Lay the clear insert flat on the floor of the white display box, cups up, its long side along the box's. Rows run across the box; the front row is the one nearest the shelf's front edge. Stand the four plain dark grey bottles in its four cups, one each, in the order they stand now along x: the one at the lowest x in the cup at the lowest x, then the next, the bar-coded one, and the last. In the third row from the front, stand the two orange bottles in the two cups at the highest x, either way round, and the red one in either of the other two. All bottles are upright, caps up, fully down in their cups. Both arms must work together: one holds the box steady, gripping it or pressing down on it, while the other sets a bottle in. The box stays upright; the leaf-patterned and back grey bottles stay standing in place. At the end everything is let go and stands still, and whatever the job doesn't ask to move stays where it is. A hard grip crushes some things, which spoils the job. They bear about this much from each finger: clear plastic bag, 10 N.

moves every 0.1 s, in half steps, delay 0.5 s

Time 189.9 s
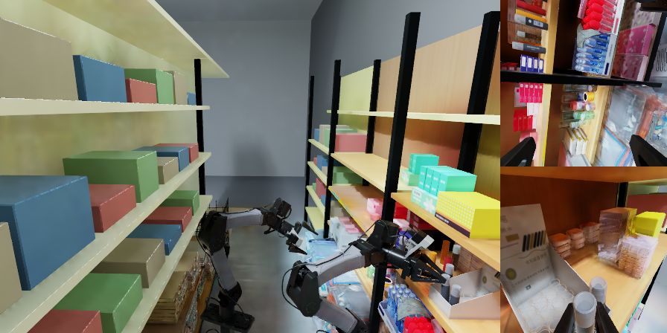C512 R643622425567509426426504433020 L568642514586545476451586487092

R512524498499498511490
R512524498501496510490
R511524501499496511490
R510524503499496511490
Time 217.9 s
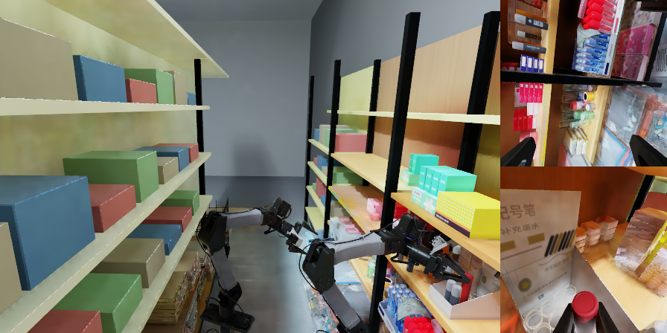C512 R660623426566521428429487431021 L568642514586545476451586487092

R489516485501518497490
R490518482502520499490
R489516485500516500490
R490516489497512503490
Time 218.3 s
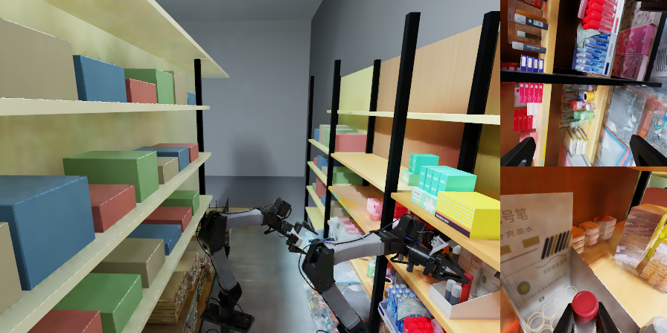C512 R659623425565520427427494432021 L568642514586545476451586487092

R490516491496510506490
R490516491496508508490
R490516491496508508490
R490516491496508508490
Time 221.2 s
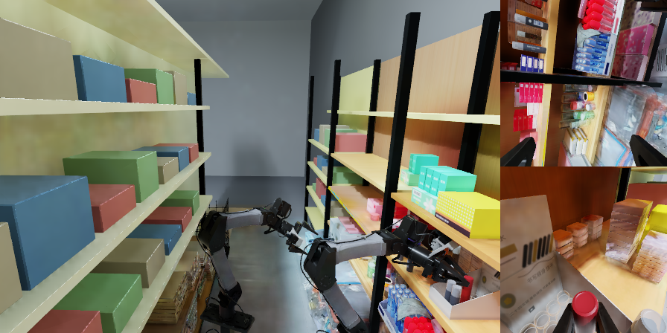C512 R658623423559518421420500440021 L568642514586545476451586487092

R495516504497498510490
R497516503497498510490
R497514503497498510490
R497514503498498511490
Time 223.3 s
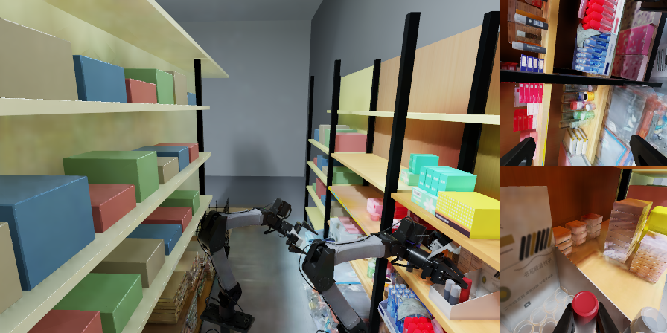C512 R657625423559518421420494440021 L568642514586545476452586487092

R492458507494502483490
R492460507496498482490
R492462509499496484490
R490464508501494483490
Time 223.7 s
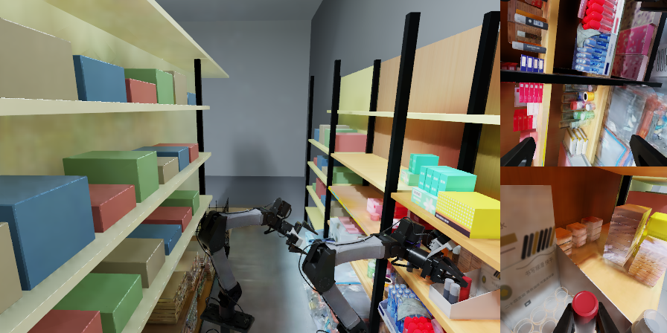C512 R657624424559515420421490440021 L568642514586545476452586487092

R491464510503492484490
R491466511505490484490
R494466515505488484490
R496464514504488482490
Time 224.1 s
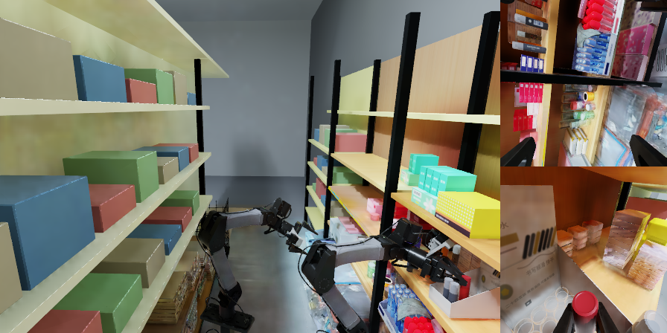C512 R657624424559512420421488440021 L568642514586545476452586487092

R496464514504490482490
R498464513504492482490
R500464513506492481490
R500464513506492481490
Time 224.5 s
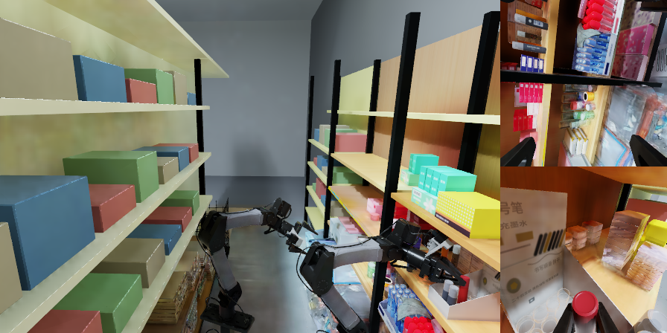C512 R656624424560512421422487439021 L568642514586545476452586487092

R499464509506494481490
R497466505506496481490
R499468503506498481490
R501472502507498483490
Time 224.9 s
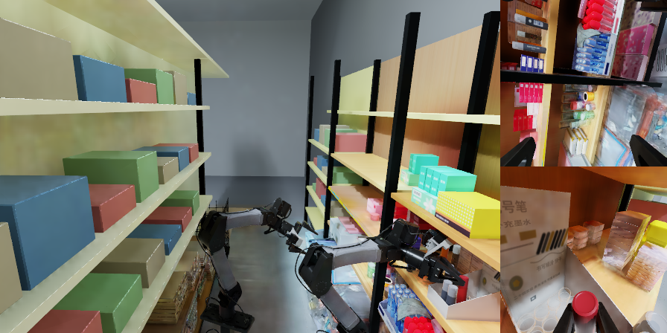C512 R656624425561512422423486437021 L568642514586545476452586487092

R501478502506500487490
R500482500503500490490
R500484500504500492490
R499486498503500495490
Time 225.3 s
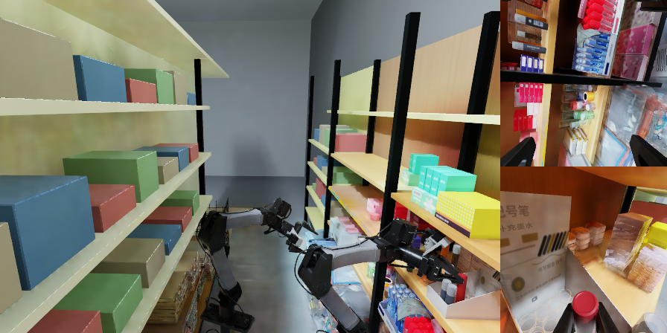C512 R655622426563511423424488436021 L568642514586545476452586487092

R499490498
hold
hold
hold
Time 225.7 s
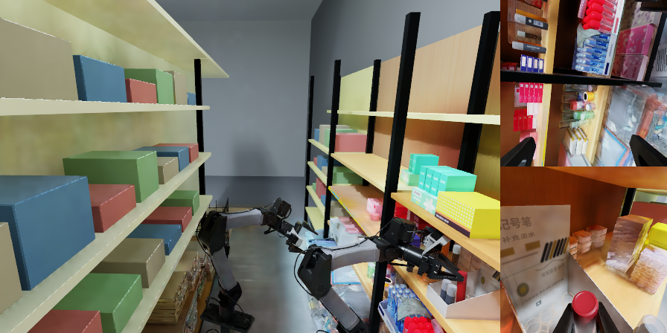C512 R656621426564509424424492435021 L568642514586545476452586487092

hold
hold
hold
R499508498499500509490
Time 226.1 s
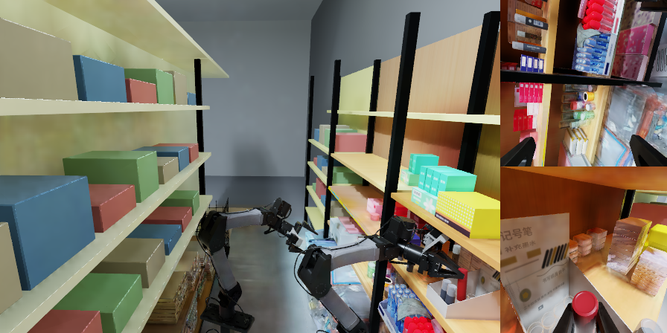C512 R656619426565508424424494435021 L568642514586545476452586487092

R501512496497500516490
R501514496494500521490
R502516493495500523490
R501516491493500523490
R502516489493502523490
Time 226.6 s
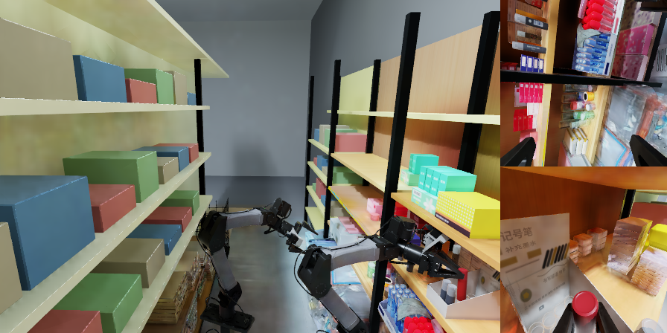C512 R656619426565509424425494435021 L568642514586545476452586487092

R501520491494502521490
R500524494494502521490
R498530494495502523490
R498532494493502523490
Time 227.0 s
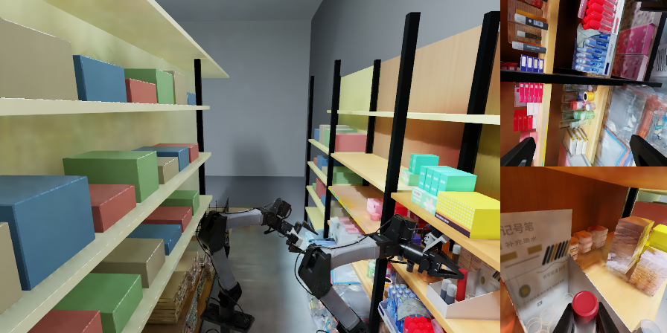C512 R656620426565512425426488434021 L568642514586545476452586487092

R501526496496502518490
R504522499498500513490
R504516501501500510490
R506512500503500508490
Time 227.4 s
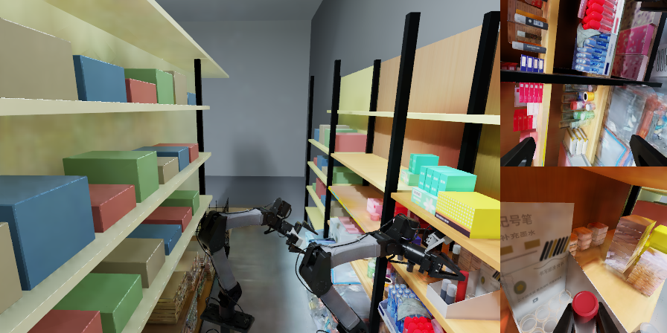C512 R656621425564516425427482434021 L568642514586545476452586487092

R506510500
R507512502502500506490
R507514502
R507514502501500504490
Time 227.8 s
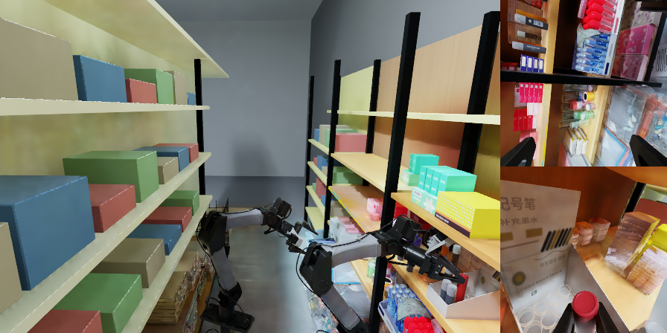C512 R656623426564519426429479433021 L568642514586545476451586487092

R507512502503500503490
R508512504
R504512501504502501490
R501512497503506497490
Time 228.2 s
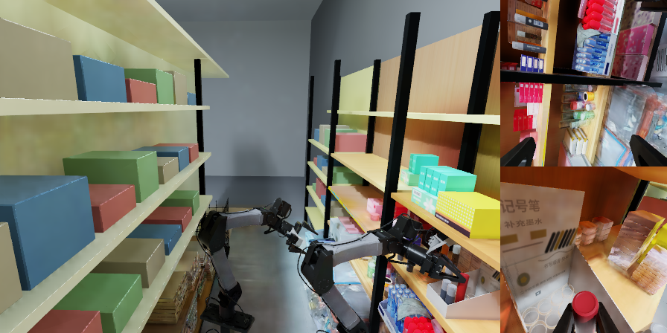C512 R657623426565520427429481432021 L568642514586545476451586487092

R496512495504508494490
R496514493504508492490
R492514490504510492490
R490516489503512490490
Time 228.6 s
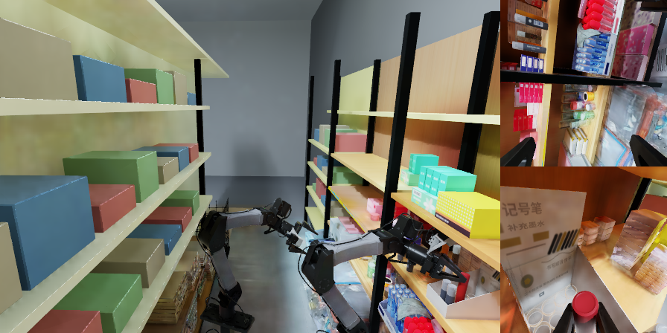C512 R658623427566520427429483431021 L568642514586545476451586487092

R489518487504514492490
R488520483502518493490
R487518481501518496490
R487520481501520497490
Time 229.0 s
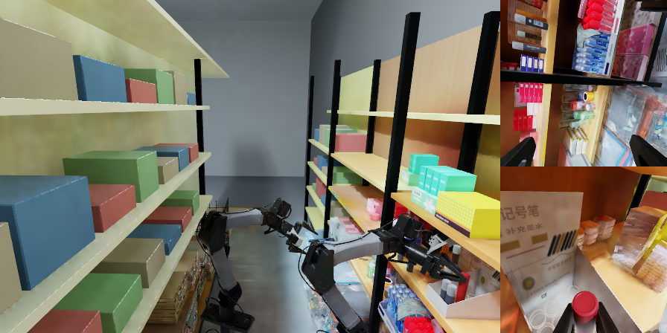C512 R658623427566520427428488432021 L568642514586545476451586487092

R489520479502520499490
R488522477501522502490
R489522480497518505490
R490518482496516508490
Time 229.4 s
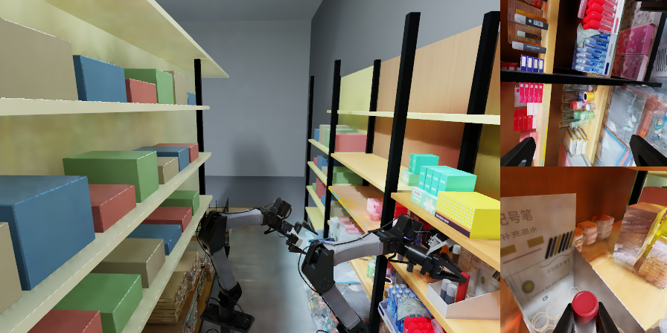C512 R658623426565519426426495433021 L568642514586545476451586487092

R491520486495512510490
R491518486493512511490
R491518486493510511490
R491518486494510513490
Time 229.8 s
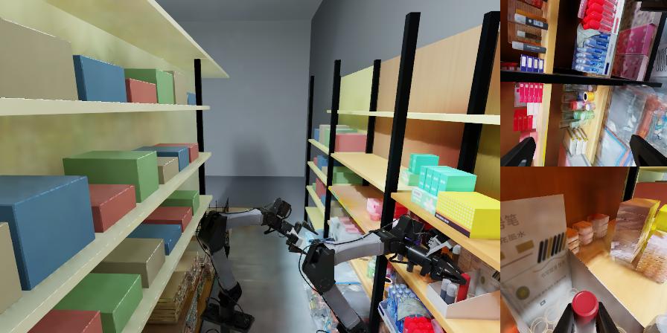C512 R657623425562519424422501437021 L568642514586545476451586487092

R492518490494508513490
R494518494494506513490
R496516495495504510490
R497516497497502510490
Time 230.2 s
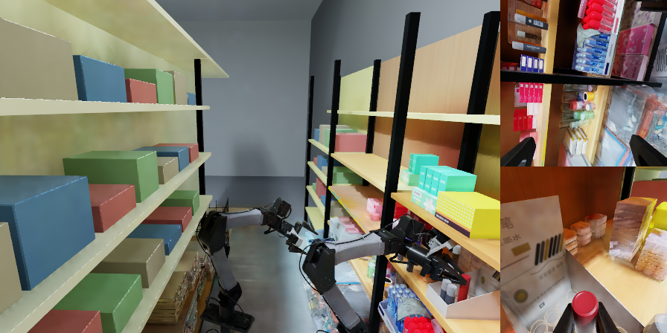C512 R657623425561519423421502438021 L568642514586545476451586487092

R497516499497500510490
R500516500499498509490
R500516500498498507490
R500514500498498507490
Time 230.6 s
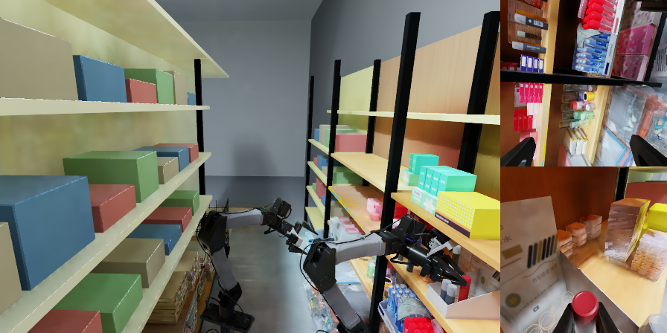C512 R657623423558518420419501441021 L568642514586545476451586487092

R501514502498498507490
R501514502498498507490
R501514502498498507490
R501514502498498507490
R501514502498498507490
R501514502498498507490
R501514502498498507490
R499514503498498507490
R494516502498498507490
R492516503498498507490
R492518503499498509490
R493518504497498510490
R491520505497498510490
R491518505497498510490
R496518506497498510490
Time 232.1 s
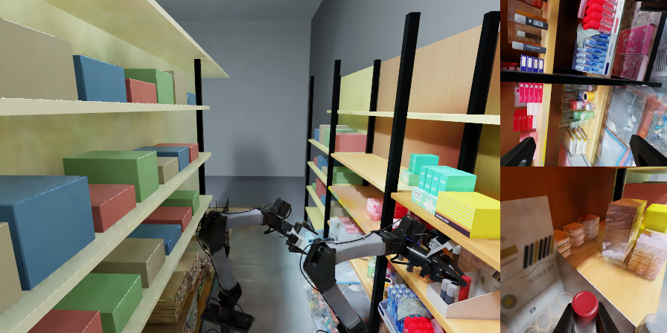C512 R656623423557518420418501442021 L568642514586545476451586487092

R497518505498498511490
R497518505498498511490
R497518505498498511490
R497518505498498511490
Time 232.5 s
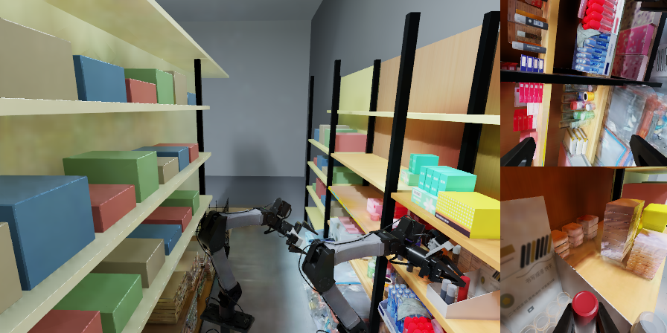C512 R655623423557517420418501442021 L568642514586545476451586487092

R497518505497498510490
R497518505497498510490
R498518507498498511490
R498518507498498511490
R497518505498498511490
R495516504497498510490
R497516505497498510490
R498518507498496511490
R498506507494498508490
R498494507491498505490
R498486507490498501490
R498478507489498498490
R498476507490498495490
R496474508491500492490
R496470508490500491490
R494468508492500488490
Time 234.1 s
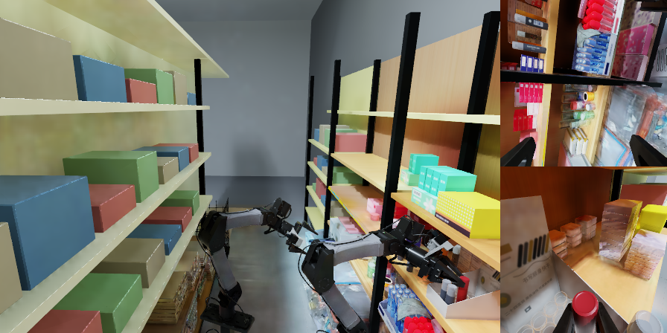C512 R655623423556517419418499443021 L568642514586545476451586487092

R494466506494500487490
R492466507494502487490
R492468509496500487490
R491470510499496485490
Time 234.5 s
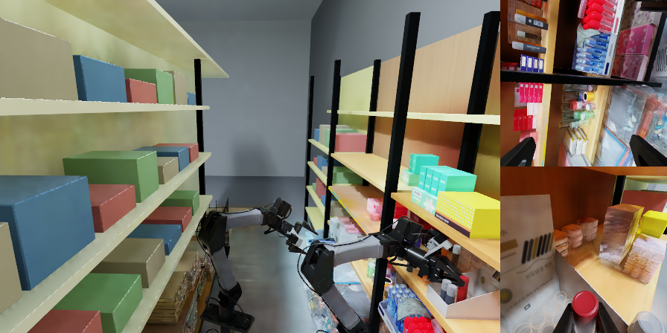C512 R655623423557514419419493442021 L568642514586545476451586487092

R491470510501494485490
R491470511503492484490
R494470515503490484490
R497472516505488484490
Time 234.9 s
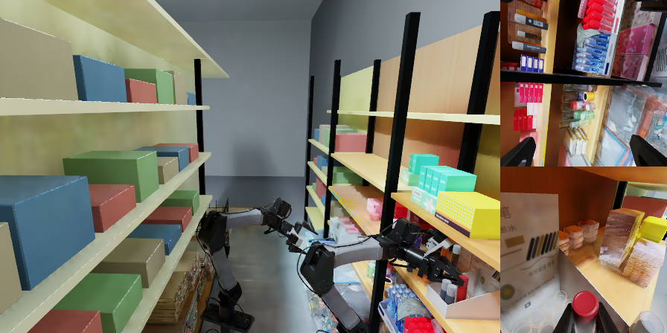C512 R655623424558512419420489441021 L568642514586545476451586487092

R499472515505490484490
R503470514505490484490
R503470514505492484490
R503470514507492483490
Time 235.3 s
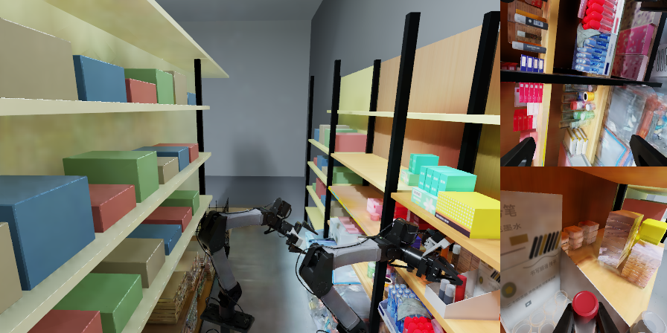C512 R654624424558511420421487440021 L568642514586545476451586487092

R502470512506492481490
R501470510506494481490
R502470506506496481490
R501472504506496481490
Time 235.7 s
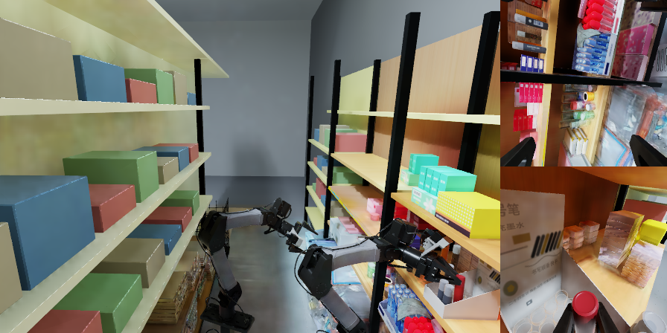C512 R654624425559511420421486440021 L568642514586545476451586487092

R503476501507498483490
R503480501506500487490
R503488501504500492490
R503490501
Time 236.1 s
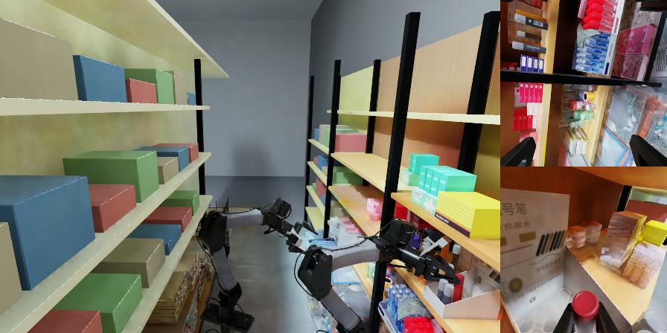C512 R653623426561511422423487438021 L568642514586545476451586487092

R502492499
R502494499
R500494500
R500494500
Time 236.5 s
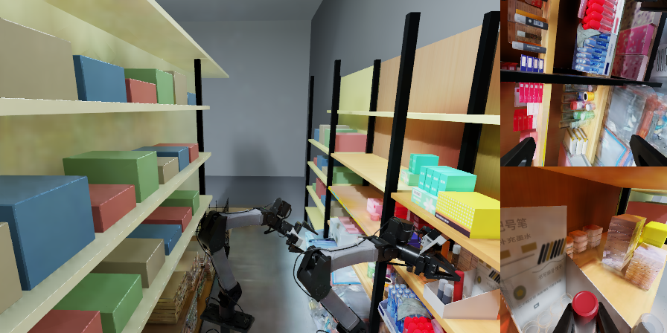C512 R654621426562509422423492437021 L568642514586545476451586487092

R500496500
hold
hold
hold
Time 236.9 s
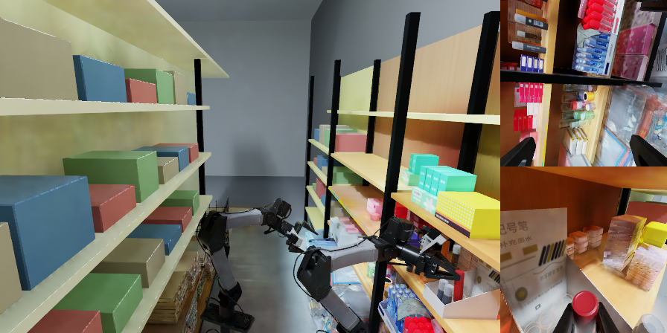C512 R654621426563509422423493437021 L568642514586545476451586487092

hold
hold
R499506498497498510490
R499510496495496516490
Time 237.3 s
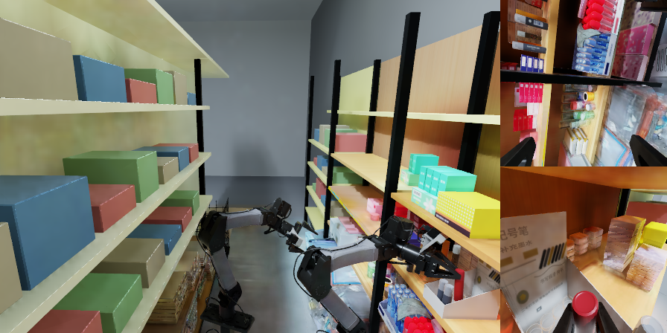C512 R654620426563508422423494437021 L568642514586545476451586487092

R498512494494494521490
R497516492493494523490
R497516491494494525490
R494516487494496525490
R494516489495498523490
R495522491494500521490
